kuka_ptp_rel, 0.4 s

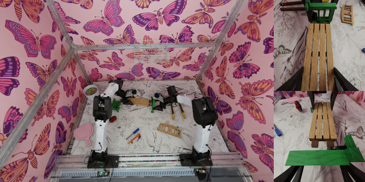R joints 14 118 75 -22 -51 -57, 400 -71 70, 8 83 -56, 99 -11 -3, 80. L joints -10 135 115 -70 45 88, 429 109 87, -11 -70 -71, -99 15 1, 66. Camera -125 71 887, 64 0 -77, -2 -100 -2

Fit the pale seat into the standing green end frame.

R: PTP_REL {A1 0.07, A2 -0.36, A3 -0.06, A4 0.18, A5 0.38, A6 1.09}
R: GRIP(39.1)
L: PTP_REL {A1 -0.01, A2 -0.06, A3 -0.08, A4 0.12, A5 0.00, A6 -0.04}
L: GRIP(25.0)
